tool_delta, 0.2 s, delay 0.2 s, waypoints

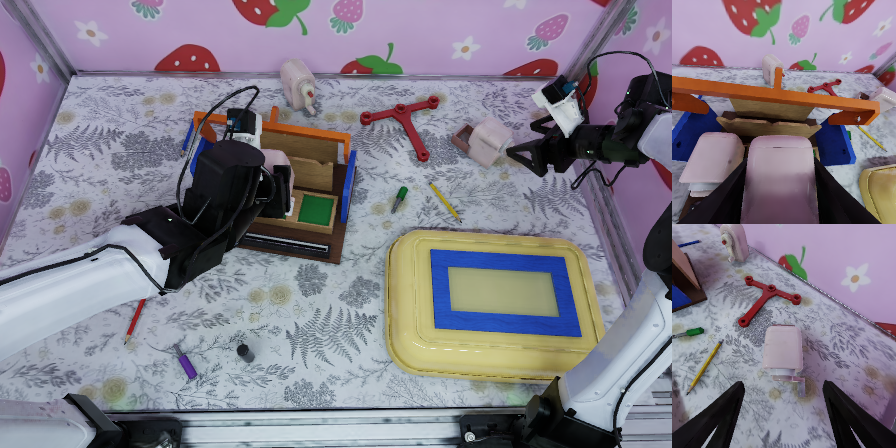R 369 595 500, -56 62 56, 70 -1 72, 80. L -93 535 375, 20 53 82, 98 -14 -15, 56. Camera 696, 2 88 47, 100 -3 0

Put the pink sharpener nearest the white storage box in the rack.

R500500500500500500499 L476487526500489505459
